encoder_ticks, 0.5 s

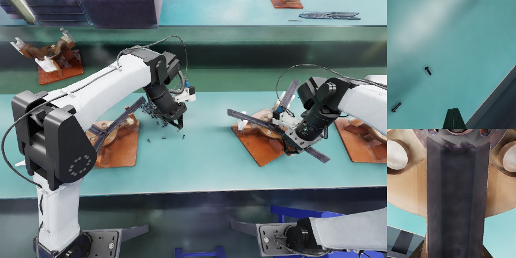R joints -6 97 68 -69 5 -32, 260 -350 84, -14 -7 -99, 45 -89 0, 45. L joints -30 131 118 -78 27 10, 344 28 99, -25 -38 -89, -57 -68 46, 2. Camera 69 -1 586, 47 -3 -88, -3 -100 2
1983,3149,2827,1259,2102,1681,45,1710,3543,3387,1155,2358,2166,2

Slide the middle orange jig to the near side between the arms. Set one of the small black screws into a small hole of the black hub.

2160,3029,2755,1253,2065,1780,1,1750,3522,3395,1160,2517,2053,0
